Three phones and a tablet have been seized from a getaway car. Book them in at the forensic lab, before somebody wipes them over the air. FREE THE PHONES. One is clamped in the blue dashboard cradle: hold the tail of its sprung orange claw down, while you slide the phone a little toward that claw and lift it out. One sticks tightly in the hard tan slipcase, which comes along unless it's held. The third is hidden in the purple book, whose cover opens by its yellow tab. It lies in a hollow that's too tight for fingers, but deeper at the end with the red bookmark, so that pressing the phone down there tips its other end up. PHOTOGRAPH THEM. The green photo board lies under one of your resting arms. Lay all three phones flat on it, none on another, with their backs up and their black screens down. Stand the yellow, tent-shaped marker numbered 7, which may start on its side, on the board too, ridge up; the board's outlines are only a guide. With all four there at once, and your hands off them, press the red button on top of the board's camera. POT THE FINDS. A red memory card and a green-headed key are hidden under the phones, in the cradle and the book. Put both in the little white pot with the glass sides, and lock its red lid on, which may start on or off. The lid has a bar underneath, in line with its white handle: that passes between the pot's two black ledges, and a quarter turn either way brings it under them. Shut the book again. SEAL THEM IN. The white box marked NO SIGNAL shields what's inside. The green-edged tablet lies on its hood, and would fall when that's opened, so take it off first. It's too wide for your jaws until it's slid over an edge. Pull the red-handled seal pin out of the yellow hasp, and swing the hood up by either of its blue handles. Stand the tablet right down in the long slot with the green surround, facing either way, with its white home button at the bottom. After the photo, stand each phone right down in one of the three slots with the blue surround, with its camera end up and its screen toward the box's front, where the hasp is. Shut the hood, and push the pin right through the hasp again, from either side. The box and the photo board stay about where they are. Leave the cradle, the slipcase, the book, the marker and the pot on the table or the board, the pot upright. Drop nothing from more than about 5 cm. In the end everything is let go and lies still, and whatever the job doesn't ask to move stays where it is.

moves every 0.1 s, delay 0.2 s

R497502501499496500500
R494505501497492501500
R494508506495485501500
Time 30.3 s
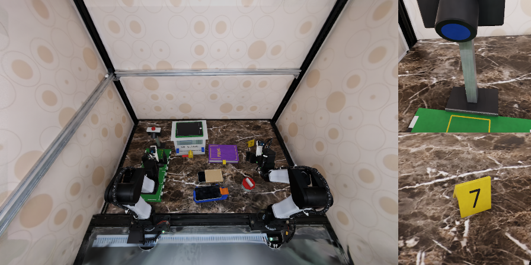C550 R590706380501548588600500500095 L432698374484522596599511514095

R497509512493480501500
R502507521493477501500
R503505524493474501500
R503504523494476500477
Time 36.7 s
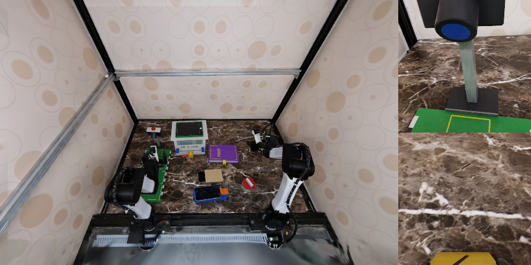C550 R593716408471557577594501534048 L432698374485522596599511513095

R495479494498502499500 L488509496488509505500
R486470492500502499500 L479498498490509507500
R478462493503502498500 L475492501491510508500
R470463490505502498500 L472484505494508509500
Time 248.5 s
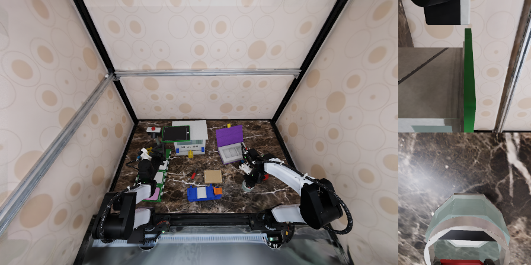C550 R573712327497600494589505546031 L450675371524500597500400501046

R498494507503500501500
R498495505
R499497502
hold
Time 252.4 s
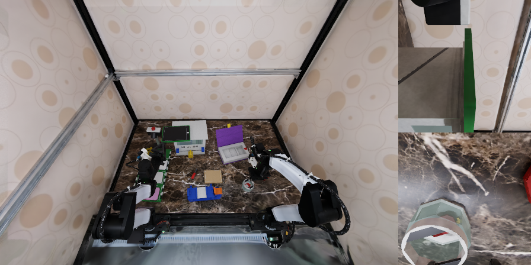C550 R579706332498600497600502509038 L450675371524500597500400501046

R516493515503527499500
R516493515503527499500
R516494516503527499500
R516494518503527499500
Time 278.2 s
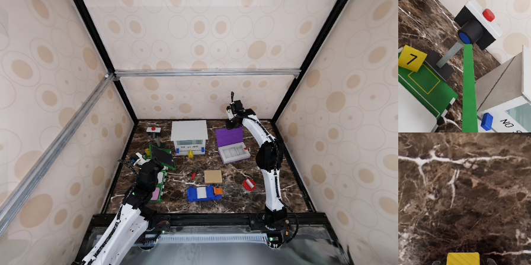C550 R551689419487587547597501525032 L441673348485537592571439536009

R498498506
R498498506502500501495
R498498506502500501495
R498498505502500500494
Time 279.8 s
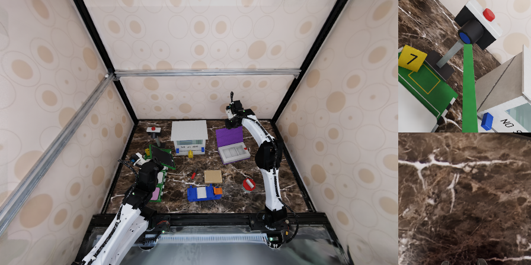C550 R551690421487587548597500525020 L441673348485537592571439536009

R496479513516500504500
R497473510521500506500
R497467509525500507500
R498465503528500508500
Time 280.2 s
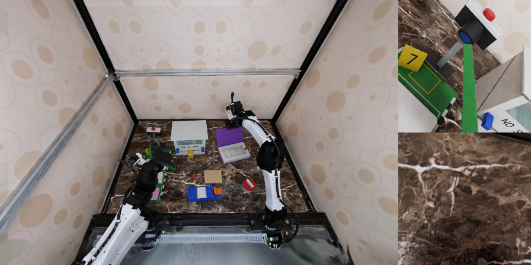C550 R551690421486584552597500525020 L441674348485537592571440536009

R499463498529500508500
R500463495530500509500
R501464492530500509500
R502466490531500509500
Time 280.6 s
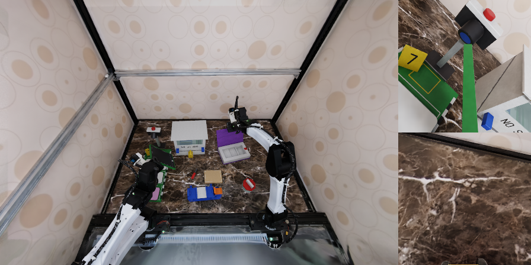C550 R552687417482572567597501526020 L441674348485537592571440536009

R502467487531500509500
R503469486531501508500
R503471485530501508500
R504473484530501508500
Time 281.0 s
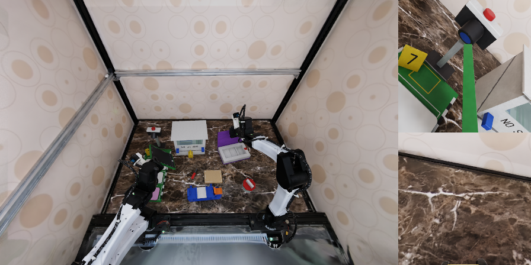C550 R554684410477554581596501526020 L441674348485537592571440536009

R506474483529501508500
R507483480524501507500
R507492477518501505500
R508502473509501503500
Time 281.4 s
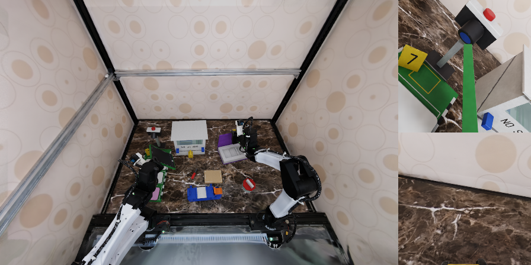C550 R556682403475533591596501527020 L441674348485537592571440536009

R509512469500501500500
R508515473496501499500
R509521469492501498500
R510527464489502497500
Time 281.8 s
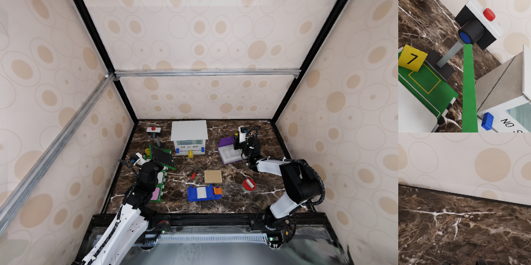C550 R558683395474522594596500527020 L441674348485537592571440536009

R509526469489502497500
R509529469488501497500
R509533467487501497500
R510542461485501496500
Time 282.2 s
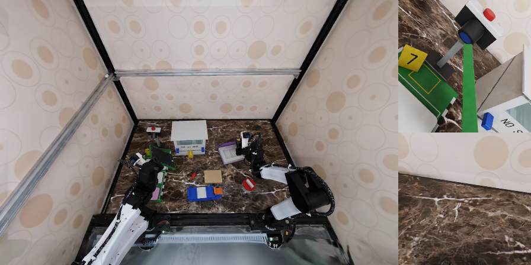C550 R560685387474526593596500527020 L441674348485537592571440536009

R510548460483501496500
R509553465481501495500
R508558467478501495500
R507551473480501495500
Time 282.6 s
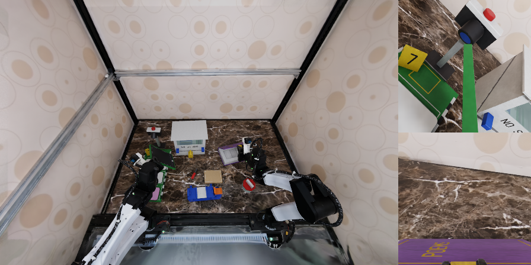C550 R562690379475531592596500526020 L441674348485537592571440536009

R506558474478501494500
R506563473476501494500
R507567473475501494500
R507571472473500493500
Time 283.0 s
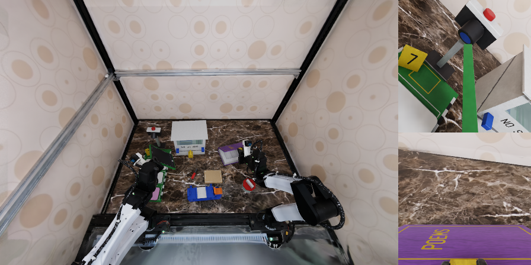C550 R563693376475534591596500526020 L441674348485537592571440536009

R507570472473500493500
R507567472474500493500
R507566472474501493500
R507567473474501493500
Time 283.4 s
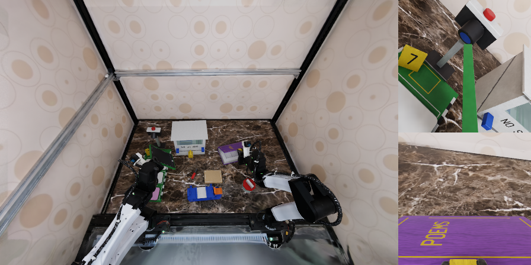C550 R563696376476536590597500526020 L441674348485537592571440536009

R507565473474500493500
R506560474476500494500
R505550477480500495500
R505544480483500496500
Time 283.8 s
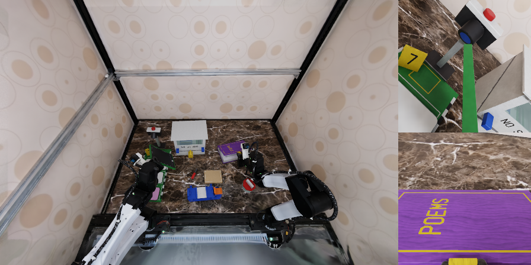C550 R564704374477546586597500526020 L441674348485537592571440536009

R504542481484500496500
R504538482485500496500
R504534483487500497500
R504530483488500497500
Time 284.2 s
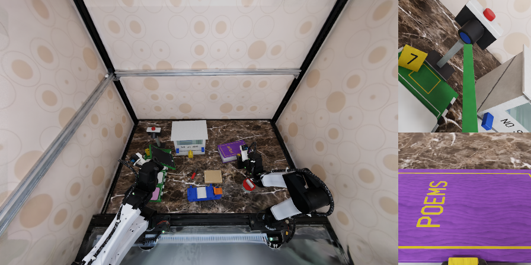C550 R564709373478551583597500525020 L441674348485537592571440536009

R504529483488500497500
R504528484488500497500
R504528484488500497500
R504528484488500497500
R504527484489500497500
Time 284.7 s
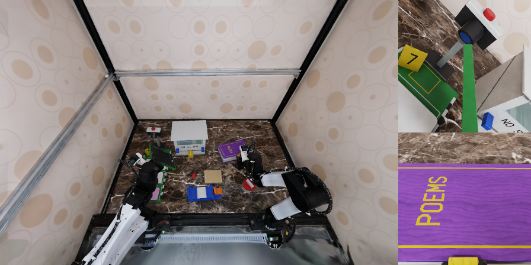C550 R564710373478552582597500525020 L441674348485537592571440536009

R504523485490500497500
R503518487492500498500
R503514489493500498500
R502511491495500499500
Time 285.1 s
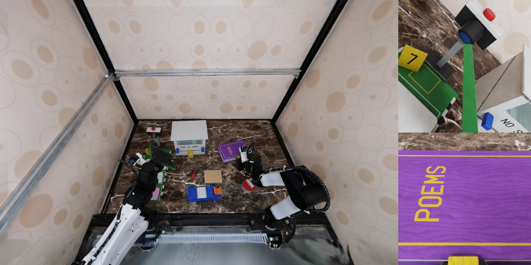C550 R564714371479556580597501525020 L441674348485537592571440536009

R501507494497500499500
R500504496
R500501498
R500501498
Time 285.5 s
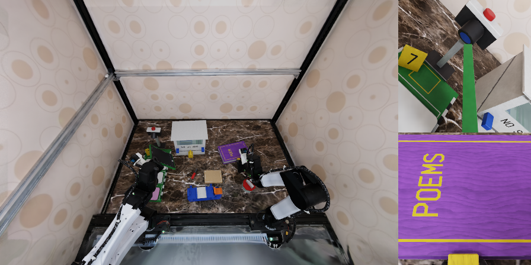C550 R565716369479560577597501525020 L441674348485537592571440536009

R499502498
R499502498
R500501499
R500501499
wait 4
R500502499499500500528
R500502499499500500528
R499493505503500501516
R495481515508500502500
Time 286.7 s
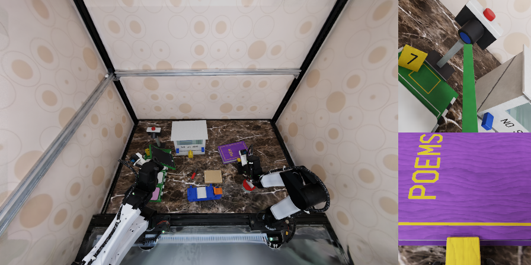C550 R566721365481565573597501525039 L441674348485537592571440536009

R498482508506500501500
R500483501503500500500
R503474494504501500500
R505466491505502500500
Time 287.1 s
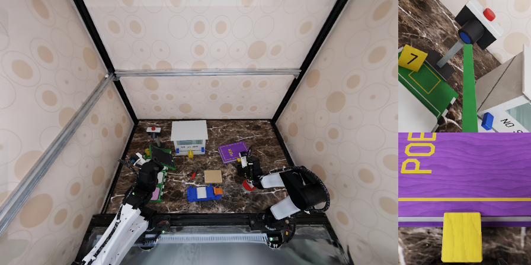C550 R567722363482568571597501525047 L441674348485537592571440536009

R500451502513505502500
R494441515520508503500
R482444524524509505500
R474447531526511507500
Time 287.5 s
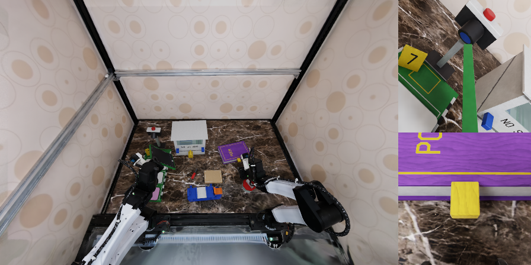C550 R567717357483570570597500524047 L441674348485537592571440536009

R478453532524510507500
R473452536525510509500
R465449538527510511500
R453449538527509511500
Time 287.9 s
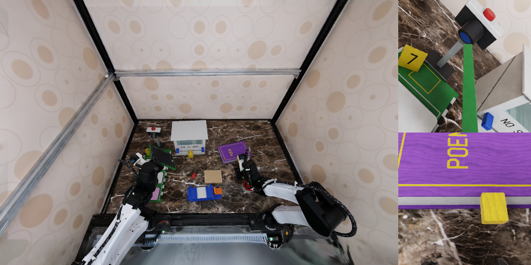C550 R561714356487565574598496521047 L441674348485537592571440536009

R450449537527509512500
R451449536527510513495
R451450534526511514495
R451452532525511514500
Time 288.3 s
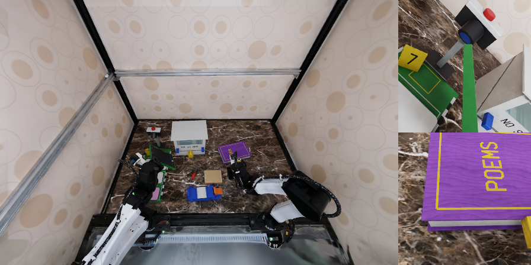C550 R549714359489559580598492520046 L441674348485537592571440536009

R450452531524510515500
R451453530524510515500
R451454528523510515500
R450455527523510515500
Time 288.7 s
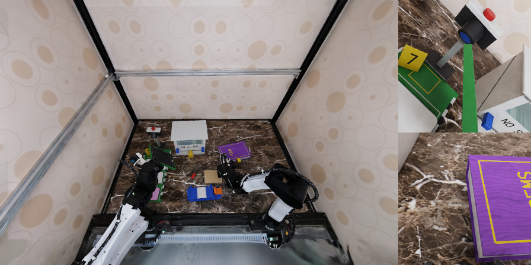C550 R535712362491550586598490517043 L441674348485537592571440536009

R453456525523510515500
R465458522520509515500
R471460520518508515500
R474460519517508514500
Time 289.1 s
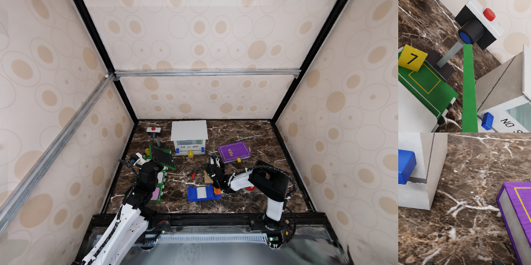C550 R521711366493540591599489513043 L441674348485537592571440536009

R471462518516507514500
R473464516515505514500
R480465514514505513500
R483466514513505513500
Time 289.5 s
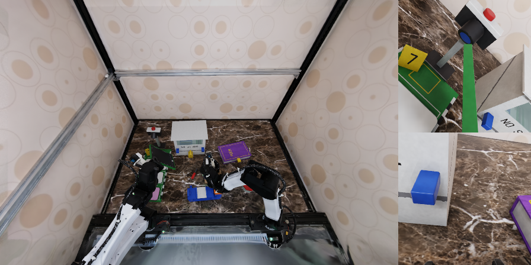C550 R515709368495534594599490509043 L441674348485537592571440536009

R483466514512504512500
R481467513512503512500
R481468513512503512500
R482469512511503512500
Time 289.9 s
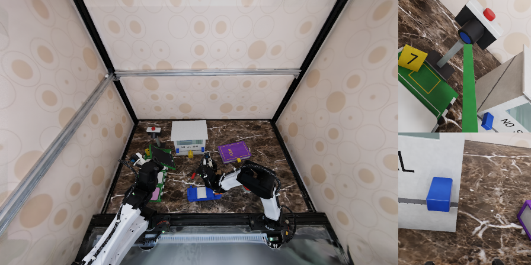C550 R512709369495531595599491508043 L441674348485537592571440536009

R483469512510503512500
R485469511510503512500
R487469511510503512500
R489471510509503511500
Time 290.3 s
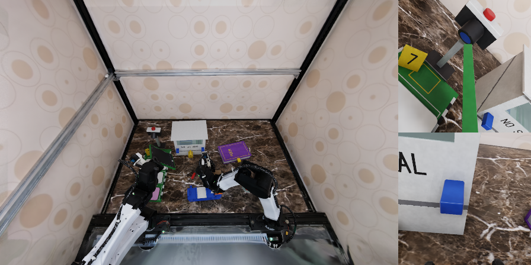C550 R510709369495530595599491508043 L441674348485537592571440536009

R490470510509503511500
R490470510509503511500
R490470510509503511500
R491472509509502511500
